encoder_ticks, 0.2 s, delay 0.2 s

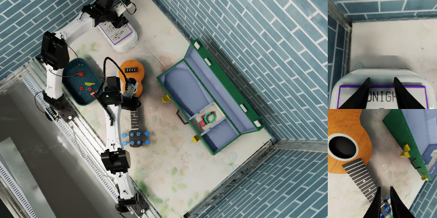R joints 57 135 126 -81 29 17, 317 32 112, 40 -26 -88, 54 -71 45, 19. L joints 17 130 107 -34 10 16, 548 440 83, 55 -2 -83, -3 -100 0, 49. Camera 307 -181 1269, 8 10 -99, 77 -64 0
2697,3581,3485,1125,2381,2241,19,2244,3523,3262,1658,2165,2228,49

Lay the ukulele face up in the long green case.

2756,3668,3563,1118,2374,2162,17,2245,3522,3259,1664,2168,2229,50
